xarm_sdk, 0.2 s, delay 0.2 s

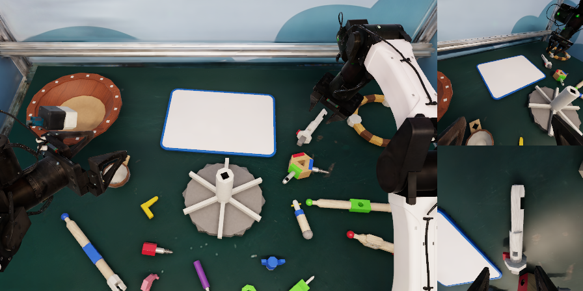R 506 -257 79, 8 19 -98, -61 -77 -20, 46. L 331 219 198, 74 -61 -29, -58 -79 19, 97. Camera 4 10 703, 54 -1 -84, -1 -100 1
right.set_servo_cartesian([506.3, -257.3, 78.7, -168.4, 3.1, -37.5])
right.set_gripper_position(406)
left.set_servo_cartesian([330.8, 219.2, 198.0, 146.9, -69.9, -4.7])
left.set_gripper_position(850)

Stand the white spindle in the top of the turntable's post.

right.set_servo_cartesian([503.1, -255.5, 74.9, -169.2, 4.4, -37.4])
right.set_gripper_position(405)
left.set_servo_cartesian([330.8, 219.2, 197.9, 146.9, -69.9, -4.7])
